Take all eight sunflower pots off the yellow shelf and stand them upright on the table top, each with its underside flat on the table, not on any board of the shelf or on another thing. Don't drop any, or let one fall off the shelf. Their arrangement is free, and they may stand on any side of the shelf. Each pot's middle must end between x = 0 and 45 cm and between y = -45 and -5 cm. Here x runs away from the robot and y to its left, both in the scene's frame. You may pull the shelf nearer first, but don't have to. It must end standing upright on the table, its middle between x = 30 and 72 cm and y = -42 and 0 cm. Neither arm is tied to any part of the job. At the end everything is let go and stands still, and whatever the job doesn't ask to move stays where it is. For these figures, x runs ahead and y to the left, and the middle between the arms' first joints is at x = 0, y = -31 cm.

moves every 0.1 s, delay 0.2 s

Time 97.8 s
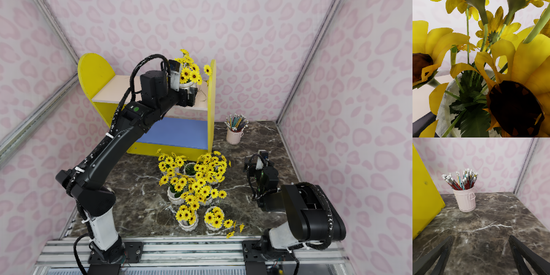C550 R565674362498527596600503502094 L481590392538522590592500461093

hold
hold
hold
L500499500500499500460
L499499500500499500460
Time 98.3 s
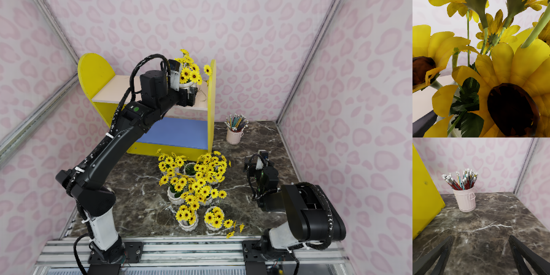C550 R565674362498527596600503502094 L481590392538521590592500461093

L500499500500500500460
L500499500500500500460
L500499500500500500460
hold
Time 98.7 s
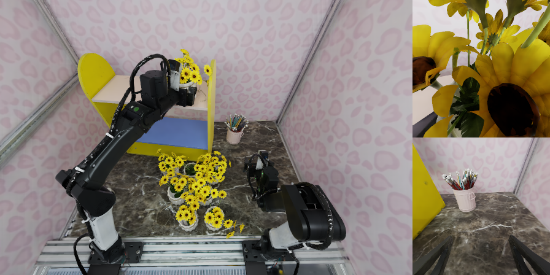C550 R565674362498527596600503502094 L481590392538521590592500461087

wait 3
L495471490504500497490
L489444480509500495490
L484435470510499494490
L481429462512499493490
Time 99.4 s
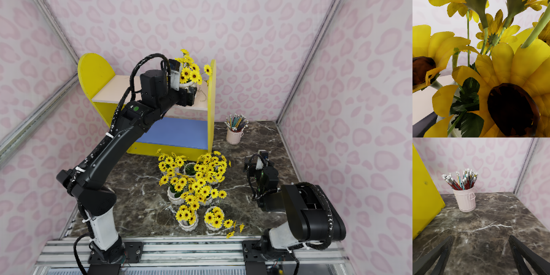C550 R565674362498527596600503502094 L481589391538522590592500461087

L475447444510499494490
L467459426508499495490
L464464408509502494490
L466458402513505491490
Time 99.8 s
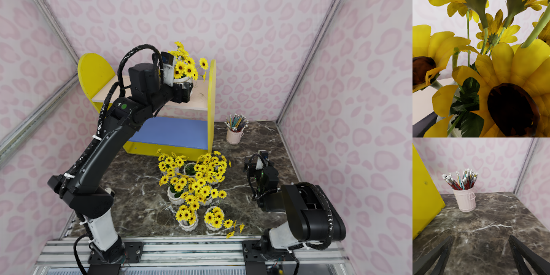C550 R565674362498527596600503502094 L477583384538522590592501461087

L469472408514509490490
L474490416513513490490
L480514428511518492490
L486529437511523493490
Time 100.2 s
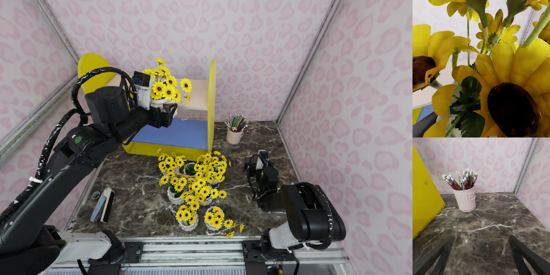C550 R565674362498527596600503502094 L465584355543522588590500456087

L488538446512526495490
L489540451514527495490
L491540459516528496490
L493540465518529497490
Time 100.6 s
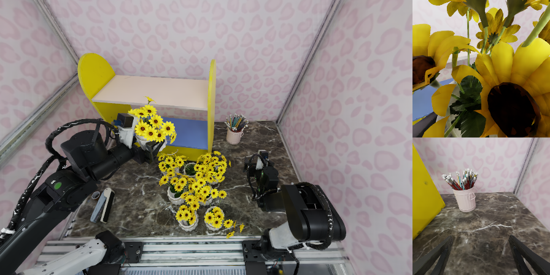C550 R565674362498527596600503502094 L456605337557523579581497442087

L493545477519528498490
L493550485519528500490
L493554493519526502490
L492554498520525503490
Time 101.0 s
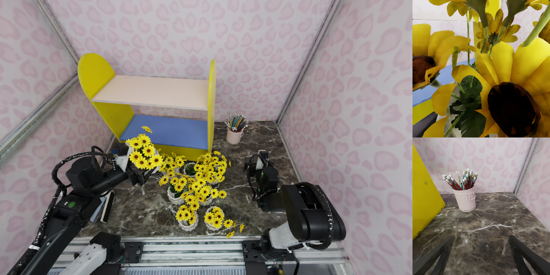C550 R565674362498527596600503502094 L448631332570523568571495429087

L493555501521521504490
L493556502521518504490
L499549499522515504490
L502541498522512503490
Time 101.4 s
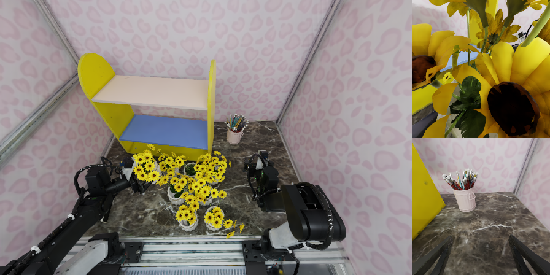C550 R565674362498527596600503502094 L441660334579525557560492420087

L505529495521510502490
L505523495519508501490
L504510496518506501490
L504503497517506501490
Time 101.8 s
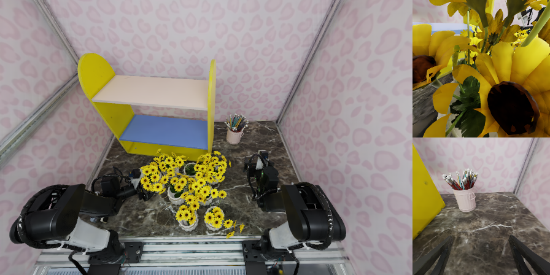C550 R565674362498527596600503502094 L440684334582526551555490417087

L504497495515505501490
L505499493511505500490
L505498491507505499490
L505499489503504498490
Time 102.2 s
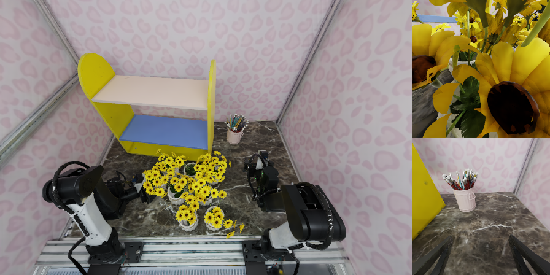C550 R565674362498527596600503502094 L440691334582524551554495416087

L504498489500504498514
L504498489499503498507
L504498489498503498507
L504498489498503498500
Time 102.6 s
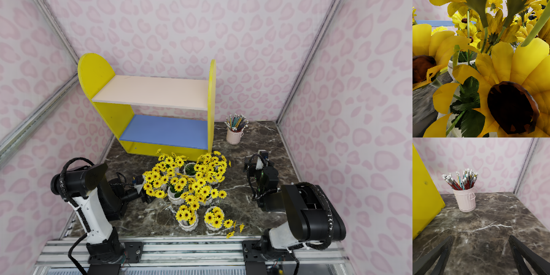C550 R565674362498527596600503502094 L441692334583521551552500415090

L504498489498503498500
L504498489498503498500
L503498491
L502498494
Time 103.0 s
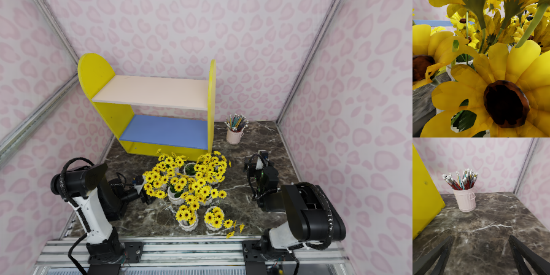C550 R565674362498527596600503502094 L441692333584521551552500414093

L501499496
L501499498
hold
hold
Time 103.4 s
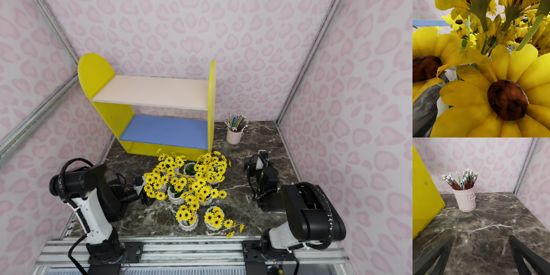C550 R565674362498527596600503502094 L441692331585520549550498414093

hold
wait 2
L498498499499500500500
L496495498497499499500
L494490497
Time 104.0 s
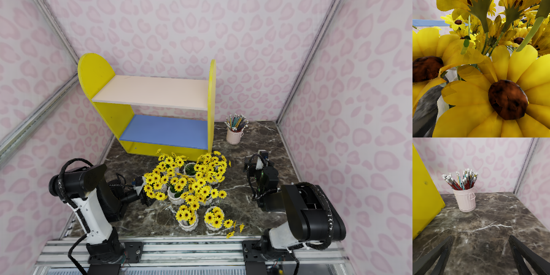C550 R565674362498527596600503502094 L441691331585520549550497413093

L494487497497499499500
L495488495496499499500
L496490493494500499500
L496490491491500498500
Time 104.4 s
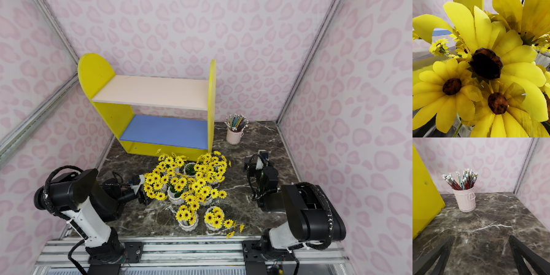C550 R565674362498527596600503502094 L440686331585519549550499414093

L495487491490500498500
L493480491491500498500
L492474492492499498500
L490468490491498497500
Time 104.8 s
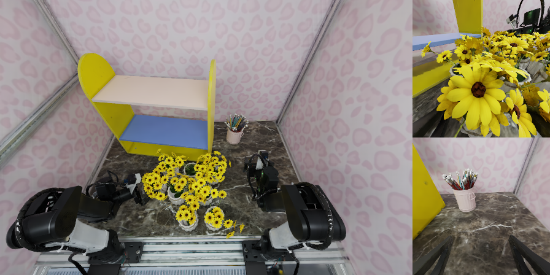C550 R565674362498527596600503502094 L438679329585519549550499414093

L490465487490497496500
L484457484490493496500
L480451481490489496500
L476448480492486497500
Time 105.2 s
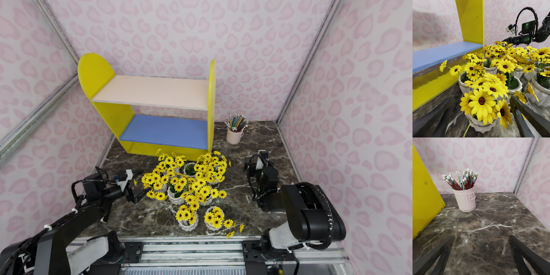C550 R565674362498527596600503502094 L434665327583519553553501415093

L476449480493484497500
L482465484493488496500
L489477488493492496500
L497491492494497496500
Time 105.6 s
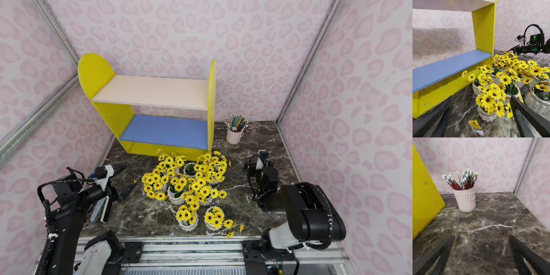C550 R565674362498527596600503502094 L425645323572519567567505426093

L499497496495498497500
L500499498496499498500
L499498500
L498498501
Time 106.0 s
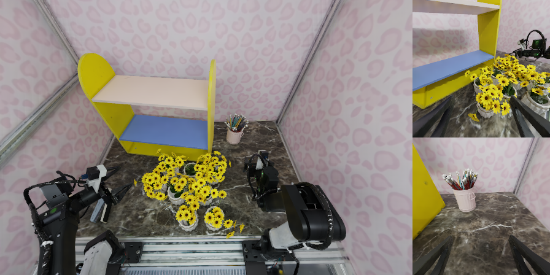C550 R565674362498527596600503502094 L423642321569520569570501429093

L498497502
L498496502
L498497502
L498499502
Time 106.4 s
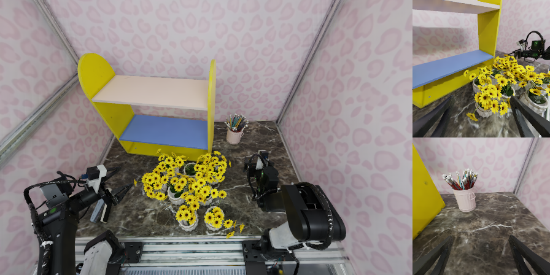C550 R565674362498527596600503502094 L424641320570520569570500429093

L498501501
L499501501
L499501501
hold
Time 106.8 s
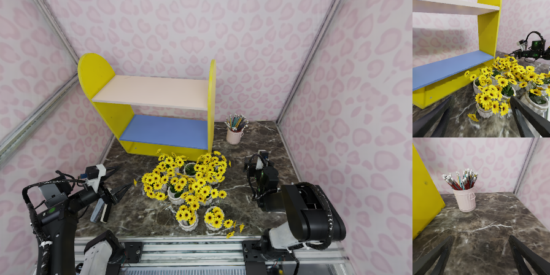C550 R565674362498527596600503502094 L423641321570520569570500429093

hold
hold
hold
hold
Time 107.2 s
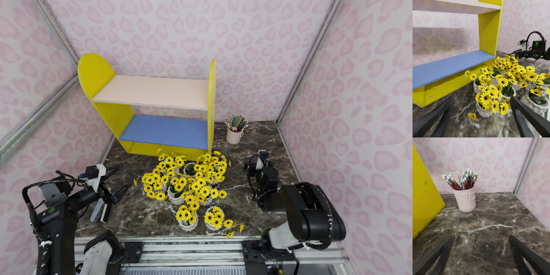C550 R565674362498527596600503502094 L423641321569520569571500429093

hold
hold
hold
hold
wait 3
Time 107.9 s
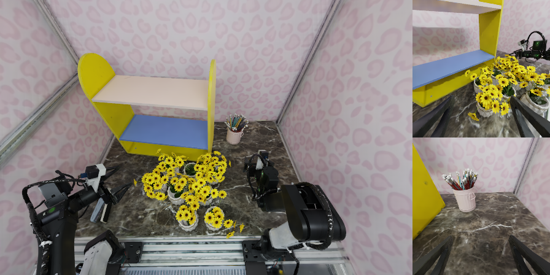C550 R565674362498527596600503502094 L423641321569521570571500430093

hold
hold
hold
hold
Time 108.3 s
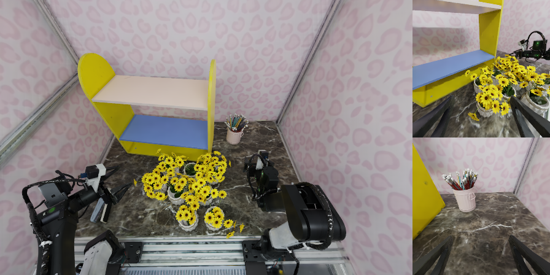C550 R565674362498527596600503502094 L423641321569521570571500430093

done
